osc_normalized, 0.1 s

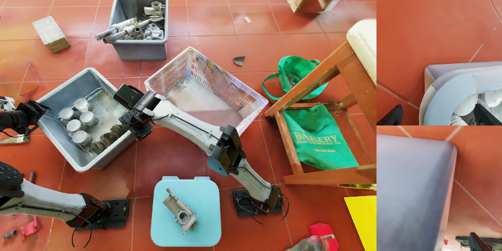R 286 188 103, -6 50 -86, -70 -63 -32, 69. L 372 555 99, 48 -2 -88, 64 -67 37, 80. Camera 57 0 709, 37 -6 -93, -7 -100 4

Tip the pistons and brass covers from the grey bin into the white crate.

[0.000, 0.002, 0.003, 0.000, 0.000, 0.000, -0.44, 0.001, -0.002, 0.002, 0.000, 0.000, 0.000, -0.69]
